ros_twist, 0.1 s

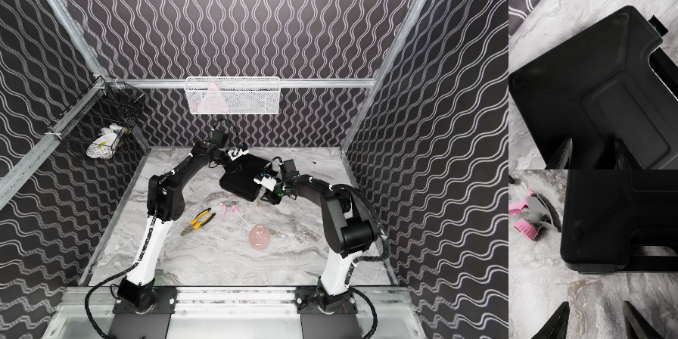R 395 -112 63, 27 57 -78, 90 -44 -1, 50. L 544 17 80, 29 -53 -80, -88 -48 0, 41. Camera -56 -62 799, 63 0 -78, 0 -100 0

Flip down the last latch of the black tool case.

right_twist: {linear: {x: 0.026, y: 0.056, z: -0.020}, angular: {x: 0.00, y: 0.00, z: 0.00}}
right_gripper: {position: 0.050}
left_twist: {linear: {x: 0.000, y: 0.000, z: 0.000}, angular: {x: 0.00, y: 0.00, z: 0.00}}
left_gripper: {position: 0.042}
